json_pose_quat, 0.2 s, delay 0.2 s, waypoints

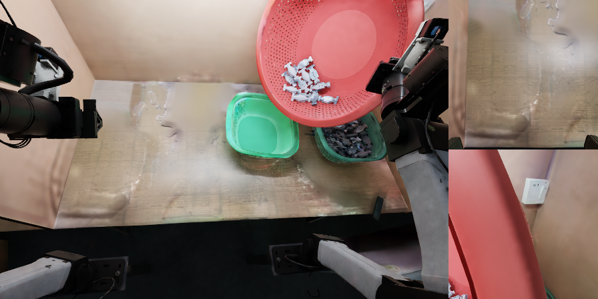R 374 -444 419, 84 -52 -12, -49 -85 20, 20. L 274 253 325, 49 -2 -87, 1 -100 2, 92. Camera 8 13 706, 46 -13 -88, -7 -99 11
{"right": {"position": [0.374, -0.444, 0.419], "rotation": [0.245, 0.739, -0.130, 0.614], "gripper": 0.020}, "left": {"position": [0.274, 0.253, 0.325], "rotation": [0.011, 0.967, 0.007, 0.254], "gripper": 0.092}}

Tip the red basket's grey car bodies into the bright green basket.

{"right": {"position": [0.359, -0.404, 0.427], "rotation": [0.318, 0.674, -0.040, 0.666], "gripper": 0.000}}
